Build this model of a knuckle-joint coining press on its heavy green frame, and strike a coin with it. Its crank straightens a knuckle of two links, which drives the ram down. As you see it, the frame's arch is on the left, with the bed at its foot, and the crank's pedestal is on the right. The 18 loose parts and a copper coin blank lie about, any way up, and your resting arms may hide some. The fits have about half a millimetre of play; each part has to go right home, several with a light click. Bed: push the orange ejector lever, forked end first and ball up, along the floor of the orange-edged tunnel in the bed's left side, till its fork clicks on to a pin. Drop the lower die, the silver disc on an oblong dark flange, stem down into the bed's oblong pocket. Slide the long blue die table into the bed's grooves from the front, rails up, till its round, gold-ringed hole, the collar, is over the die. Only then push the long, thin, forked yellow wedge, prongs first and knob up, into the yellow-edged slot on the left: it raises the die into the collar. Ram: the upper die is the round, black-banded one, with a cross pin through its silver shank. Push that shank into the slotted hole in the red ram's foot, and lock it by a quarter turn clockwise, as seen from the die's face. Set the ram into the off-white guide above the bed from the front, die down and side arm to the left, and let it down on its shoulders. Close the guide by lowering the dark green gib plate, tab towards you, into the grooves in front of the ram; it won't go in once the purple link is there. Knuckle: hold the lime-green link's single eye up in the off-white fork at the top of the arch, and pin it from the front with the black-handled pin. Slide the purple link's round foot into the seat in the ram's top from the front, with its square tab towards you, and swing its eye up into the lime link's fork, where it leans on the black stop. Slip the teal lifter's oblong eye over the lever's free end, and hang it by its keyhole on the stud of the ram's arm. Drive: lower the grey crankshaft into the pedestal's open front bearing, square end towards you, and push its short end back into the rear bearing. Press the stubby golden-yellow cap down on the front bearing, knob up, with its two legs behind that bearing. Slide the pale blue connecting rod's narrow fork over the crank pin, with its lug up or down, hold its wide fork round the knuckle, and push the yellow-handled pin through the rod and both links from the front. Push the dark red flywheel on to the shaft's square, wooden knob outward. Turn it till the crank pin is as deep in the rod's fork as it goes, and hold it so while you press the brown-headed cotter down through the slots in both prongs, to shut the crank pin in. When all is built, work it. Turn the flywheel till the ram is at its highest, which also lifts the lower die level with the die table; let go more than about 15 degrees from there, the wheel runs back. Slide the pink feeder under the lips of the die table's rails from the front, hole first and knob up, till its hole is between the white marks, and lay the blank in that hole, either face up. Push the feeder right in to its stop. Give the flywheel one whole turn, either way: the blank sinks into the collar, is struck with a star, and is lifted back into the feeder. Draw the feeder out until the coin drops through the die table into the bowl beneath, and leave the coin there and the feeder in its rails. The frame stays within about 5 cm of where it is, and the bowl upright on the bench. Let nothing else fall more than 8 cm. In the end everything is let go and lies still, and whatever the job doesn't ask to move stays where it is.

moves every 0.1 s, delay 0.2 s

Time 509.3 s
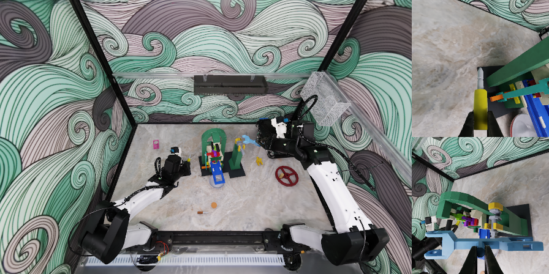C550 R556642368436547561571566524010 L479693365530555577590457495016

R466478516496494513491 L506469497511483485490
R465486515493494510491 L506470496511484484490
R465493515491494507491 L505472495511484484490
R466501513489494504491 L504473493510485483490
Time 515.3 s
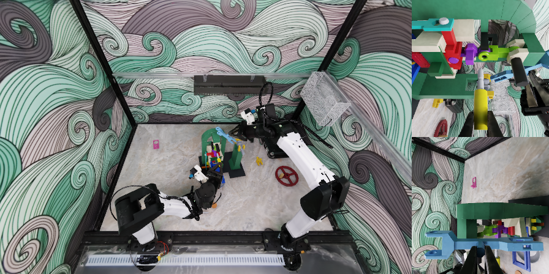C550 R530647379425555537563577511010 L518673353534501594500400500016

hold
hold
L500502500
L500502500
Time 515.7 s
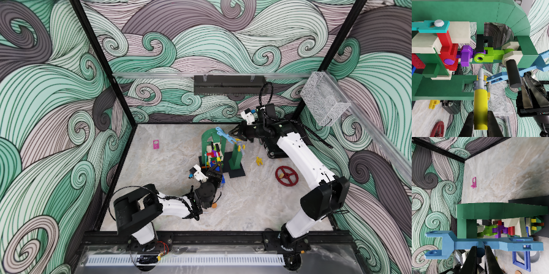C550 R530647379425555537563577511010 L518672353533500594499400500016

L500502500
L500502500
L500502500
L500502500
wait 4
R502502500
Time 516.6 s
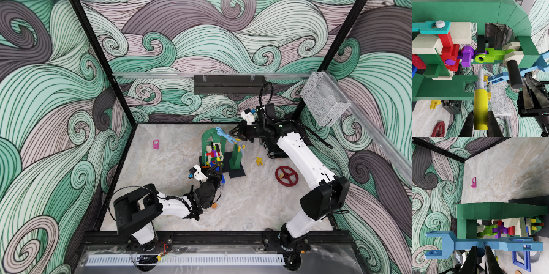C550 R530648379425555537563577511010 L518672353533500594500400500016

R503504501
R505505501
R505504502
R505502501503499500491
R505501501504499500491
R503497500504499500491
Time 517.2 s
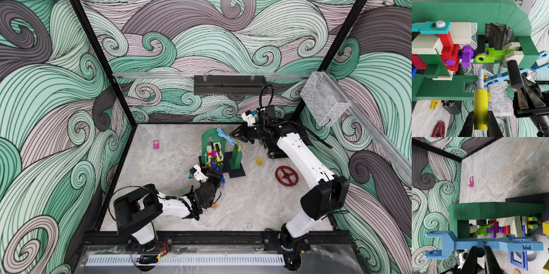C550 R532651379426557536563577508010 L518672353533500594500400500016

R502494500505499500491
R502492500505499500491
R502492499505499500491
R502492499505499500491
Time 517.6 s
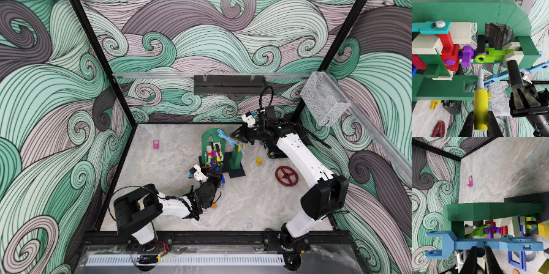C550 R532653380426556536563578508010 L518672353533500594500400500016

R501492498505499500491
R501491498504499500491
R500491498504499500491
R500494499
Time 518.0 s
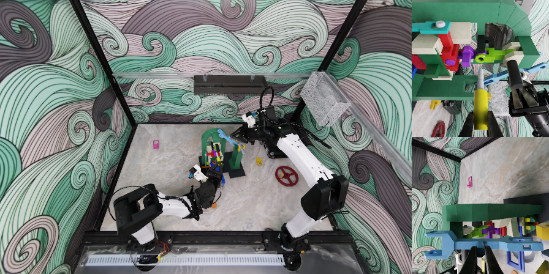C550 R532652379425556536563577510010 L518672353533500594500400500016

R500496500
hold
hold
hold
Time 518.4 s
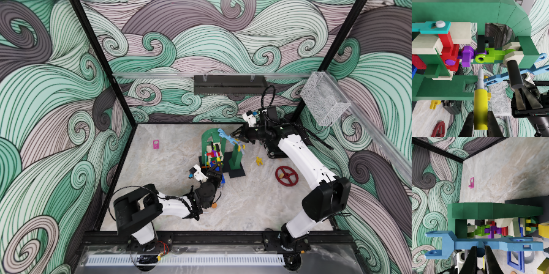C550 R532651379425555537563577512010 L518672353533500594500400500016

R501500501
R502501501
R503502501
R503503501
R503504501
R503505500
R502505499
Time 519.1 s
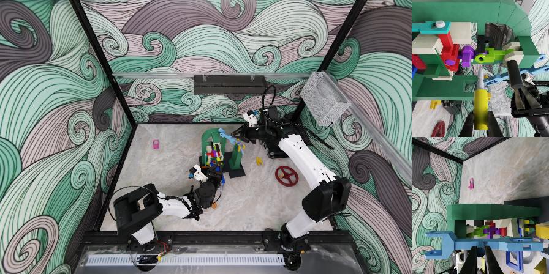C550 R533651380426555538563577512010 L518672353533500594500400500016

R501506498
R500506498
R500506498
R500506498
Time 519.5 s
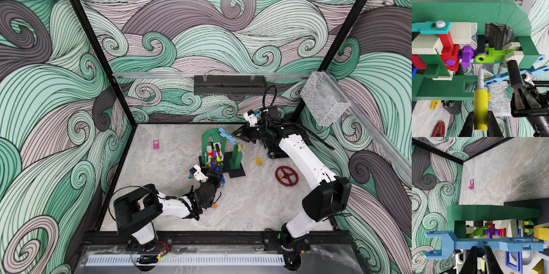C550 R533651380425554538563577513010 L518672353533500594500400500016

R500506498
R500505499
R501505499
R501505499
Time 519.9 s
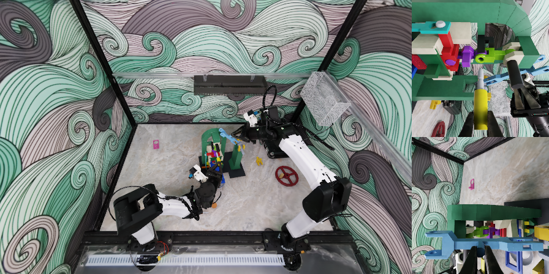C550 R533651380425554538562577514010 L518672353533500594500400500016

R501505499
R501505499
R501504500
R501504500
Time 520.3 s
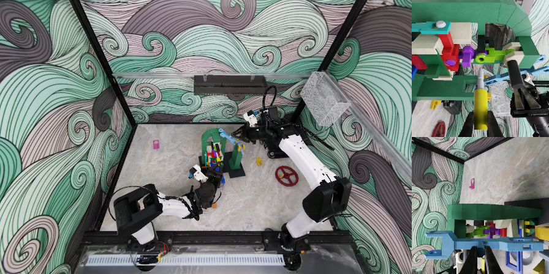C550 R533651380425554538562577514010 L518672353533500594500400500016

R501504500
R501503500
R501503500
R501503500
R501503500
R501503500
R501503500
R501503500
R501503500
R501503500
R501503500
R498501499
R496500498
R495498498
R495497498
R497497499
R497496500
R494491502502499502491
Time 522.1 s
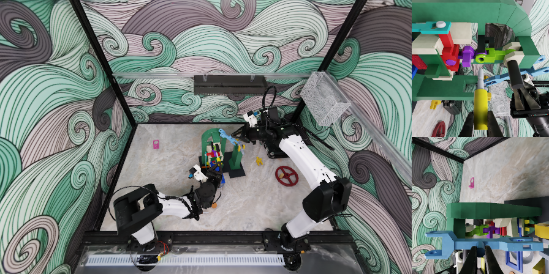C550 R534653379426557537564576510010 L518672353533500594500400500016

R492488503504498503491
R491486504505498503491
R491486505505498503491
R491486505505498503491
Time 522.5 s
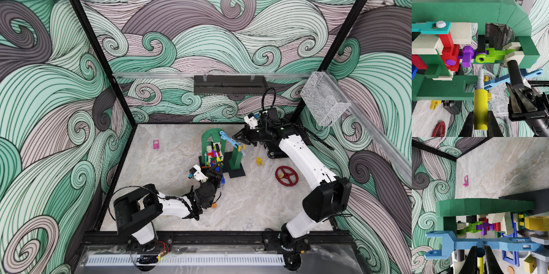C550 R535654378428559536565576507010 L518672353533500594500400500016

R492487504505498503491
R494490503504498503491
R496493502504498502491
R498495501502499502491
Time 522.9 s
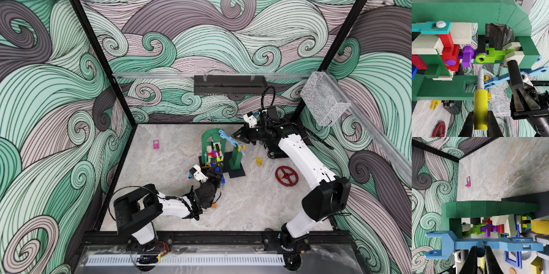C550 R533652379427557537564576510010 L518672353533500594500400500016

R498497500
hold
hold
hold
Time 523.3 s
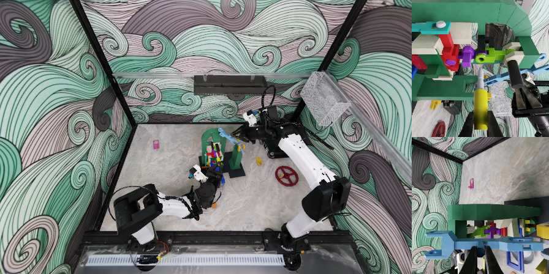C550 R533650380425555538563577512010 L518672353533500594500400500016

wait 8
R500502498
R500501498
R500501498
R501501499
R501501499
R503502500
R505503501
R506504501
R506504501
R505504500
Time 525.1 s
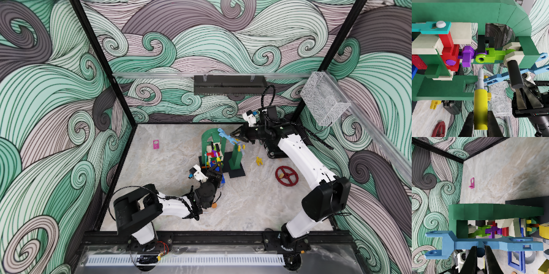C550 R532651379425555537562577512010 L518672353533500594500400500016

R505503500
R505501501
R505499502
R505497502
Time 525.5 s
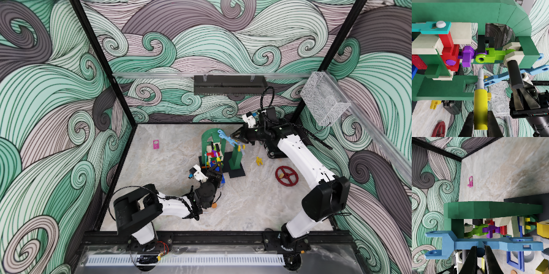C550 R532653379425556536563577510010 L518672353533500594500400500016

R505497502
R505497502
R505497502
R504497502
R502497501
R500497500
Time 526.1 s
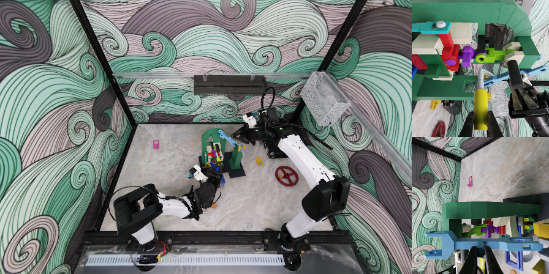C550 R533653379425556536563577510010 L518672353533500594500400500016

R500497500
R500497501
R500498501
hold
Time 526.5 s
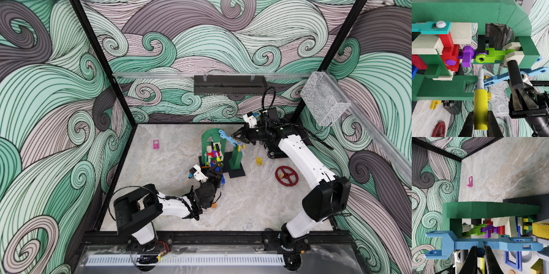C550 R533652379425555537563577512010 L518672353533500594500400500016

hold
R502501501
R503503501
R505506502
R505507501
R505507501
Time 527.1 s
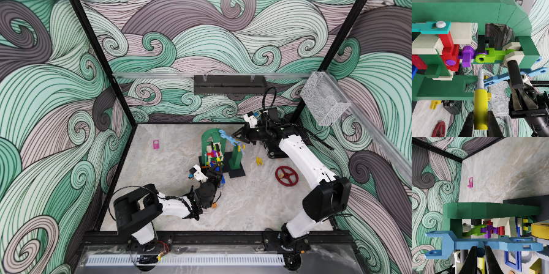C550 R534653380425555537562577512010 L518672353533500594500400500016

R504506501
R504506500
R504506500
R505506501
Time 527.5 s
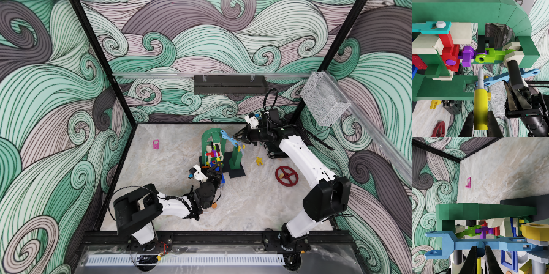C550 R536655380425555537562577511010 L518672353533500594500400500016

R505506501
R503504500
R501503500
hold
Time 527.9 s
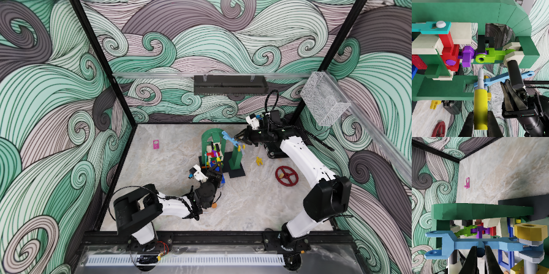C550 R538657380425555537562577512010 L518672353533500594500400500016

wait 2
R497503499501500495491
R494504498502499492491
R496506499502500489491
R498507500502501487491
R499508501502501487491
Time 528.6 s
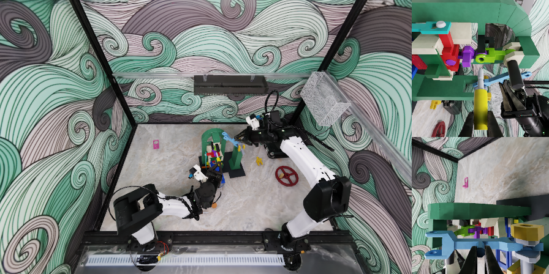C550 R537658380427557537565575513010 L518672353533500594500400500016

R501510501501502487491
R502511502500502487491
R503512503500502486491
R502512503500502486491
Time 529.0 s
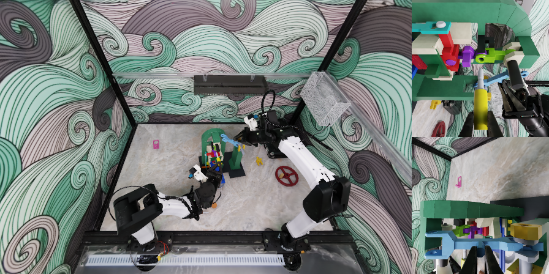C550 R537659380432562540572568516010 L518672353533500594500400500016

R502515503499502486491
R502516503499502486491
R503517503499502485491
R503517503499502485491
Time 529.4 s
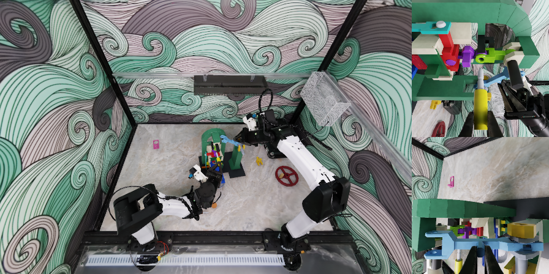C550 R537659379438567542577561518010 L518672353533500594500400500016

R504518503499502484491
R504518503499502483491
R504518503499502481491
R504518503499502480491
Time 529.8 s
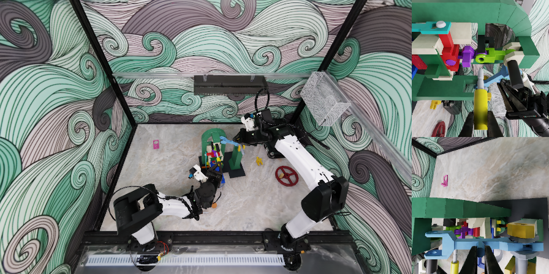C550 R536659379444571543582554519010 L518672353533500594500400500016

R503519503500502480491
R502518502500502481491
R501517502500502481491
R500516502500502481491
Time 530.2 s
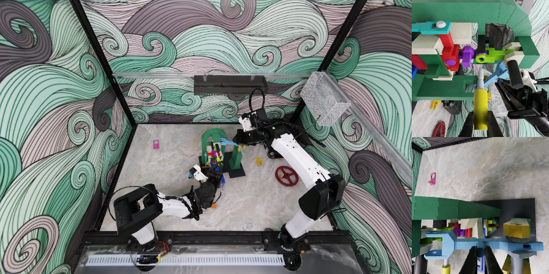C550 R536661379454577545589542519010 L518672353533500594500400500016

R501515502500503481491
R502515502500503481491
R503514503500503481491
R503514503500503481491
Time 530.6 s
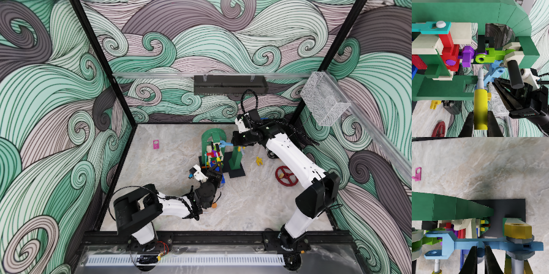C550 R535663379465581547594529520010 L518672353533500594500400500016

R503514502501503481491
R504512503501503484491
R505510503500503488491
R505509503499503491491
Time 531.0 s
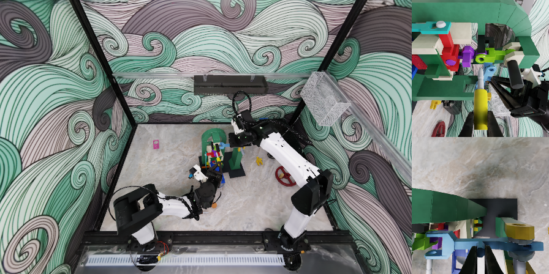C550 R534665379475584548596516521010 L518672353533500594500400500016

R505508503499503493491
R504508502499503494491
R503507502499502494491
R503506502499502495491
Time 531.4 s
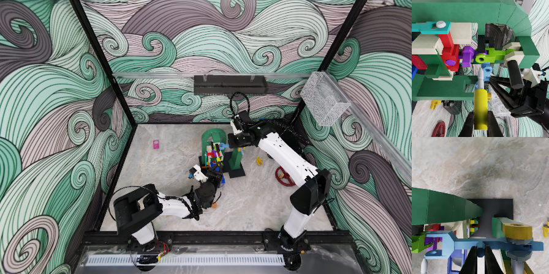C550 R534665379478585549597513520010 L518672353533500594500400500016

R502505501499502497491
R502504501
R502503501
R502503501
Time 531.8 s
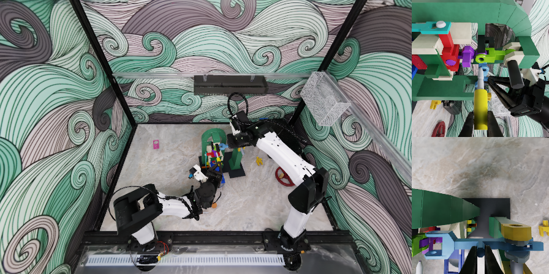C550 R534666380482585549598510520010 L518672353533500594500400500016

R502503501
R501503500
R501503500
R501503500
R501502500
R500502499
R499502499
R500502499
hold
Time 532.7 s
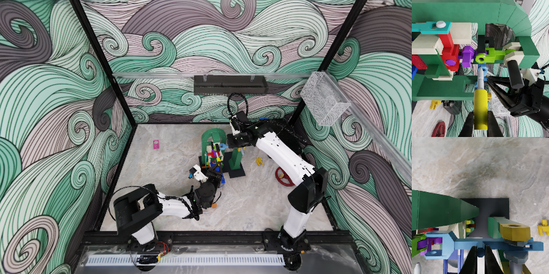C550 R535666380483585549598509519010 L518672353533500594500400500016

hold
hold
R500501500
R502501501500501501491
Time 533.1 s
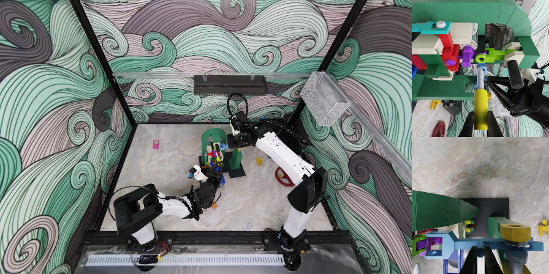C550 R535666380483586549598509518010 L518672353533500594500400500016

hold
hold
hold
hold
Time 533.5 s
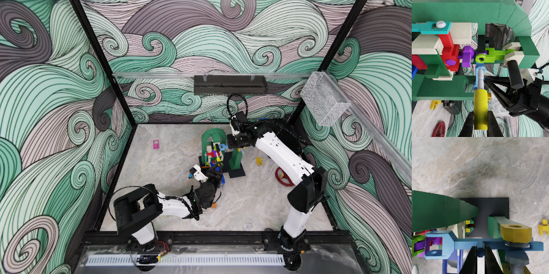C550 R535667380483586548598509518010 L518672353533500594500400500016

R498499499
R495499498500499500491
R494499498
R494499498
R494499499
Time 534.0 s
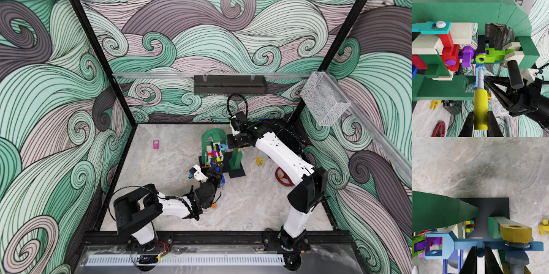C550 R535667380483586549598509518010 L518672353533500594500400500016

R493499499
R492498498
R490498498
R490498498
R492498498
R492497498
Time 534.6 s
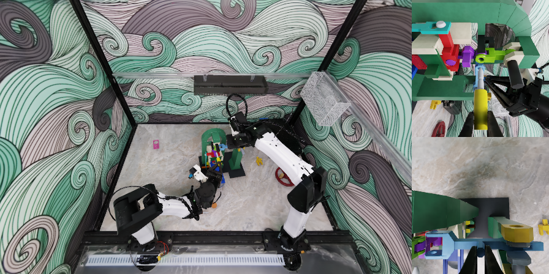C550 R534667380484586549598508517010 L518672353533500594500400500016

R492498498
R492497498
R492497498
R493497498
R494497498
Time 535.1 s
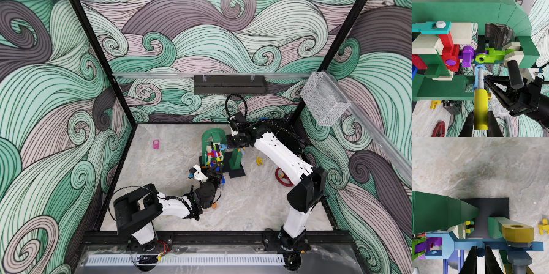C550 R534667380485586549598508517010 L518672353533500594500400500016

R496497499
R496497499
R497497500
R497497500
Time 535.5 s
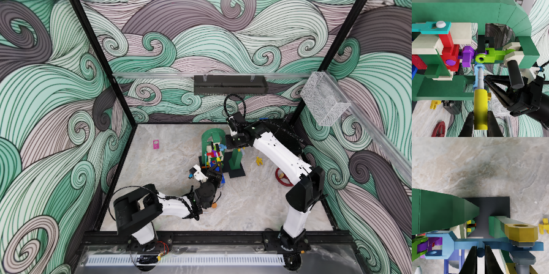C550 R533667379485586548598507517010 L518672353533500594500400500016

R498497501
R501498502
R502499502
R502499502
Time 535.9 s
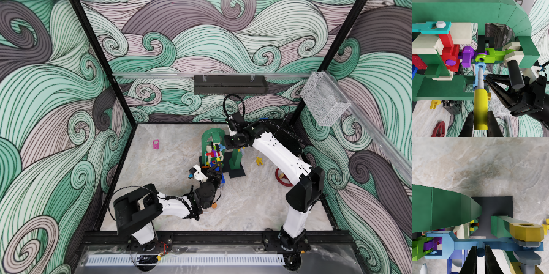C550 R532667379483586548598509519010 L518672353533500594500400500016

R502499502
R502499502
R503499502
R502499502
R502499501
hold
R499499500
R497499500
R496499500
R495499500
R494499499
R493499499501501499491
R494499499
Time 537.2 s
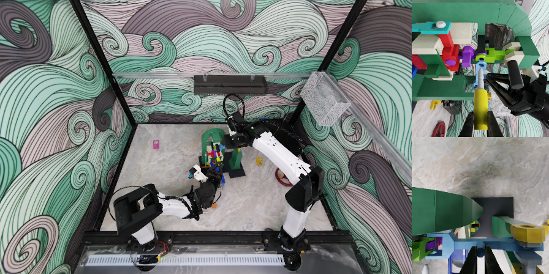C550 R531667379483586548598509519010 L518672353533500594500400500016

R497500499
hold
hold
hold
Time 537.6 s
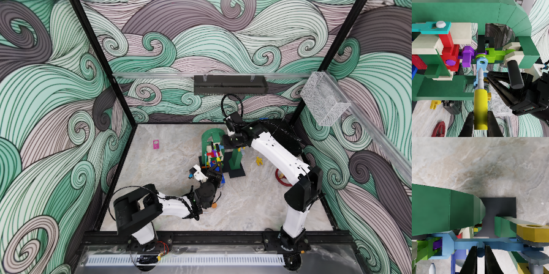C550 R529666379482586548598510519010 L518672353533500594500400500016

hold
hold
hold
hold
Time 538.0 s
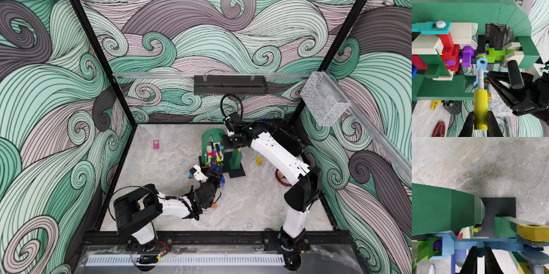C550 R529666379483586549598509518010 L518672353533500594500400500016

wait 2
L500500502
L500500504
L499501506
L500501507501501499490
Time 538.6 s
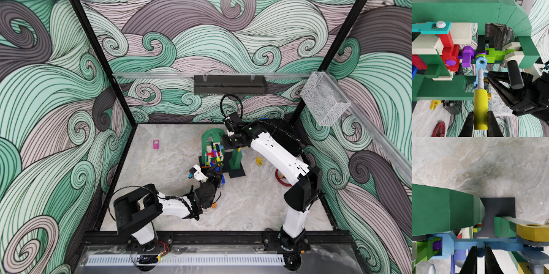C550 R529667379484586549598509518010 L517672353533500595500400500016

L501501505
L503502502
L504504500
L503505500
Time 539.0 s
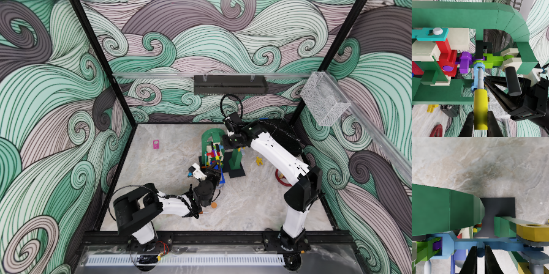C550 R529667379484586549598509518010 L516671355532499595498400499016

L503505500
L503505500
L502505500
L502503500
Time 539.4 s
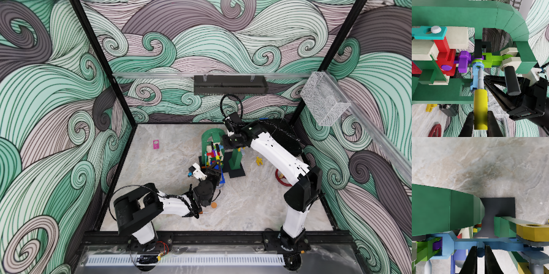C550 R529667379484586549598509518010 L517672355533499594498400499016

hold
hold
hold
hold
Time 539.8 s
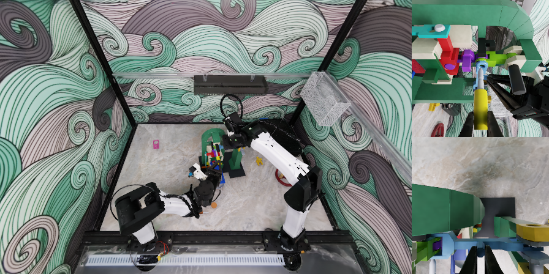C550 R529667379484586549598509518010 L517673355534499594499400500016

L500499501
L500499502
L499499504
L499499505
L499499505
L500499505
L500498505
L500498506
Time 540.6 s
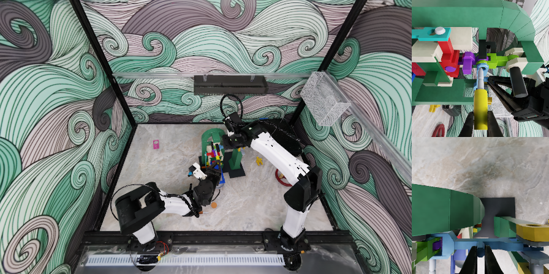C550 R529667379484586549598509518010 L517673356534500594499400500016

L500498505
L500498504
L500499503
L500499503
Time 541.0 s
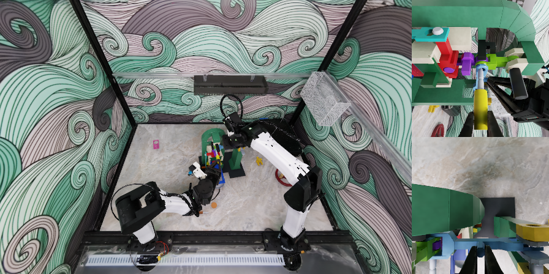C550 R529667379484586549598508518010 L517673356534499594499400499016

L500499503
L500499502
hold
hold
hold
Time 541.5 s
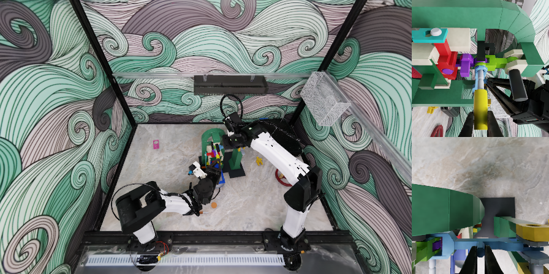C550 R529667379484586549598508518010 L517672357534499594499400499016

hold
hold
hold
hold
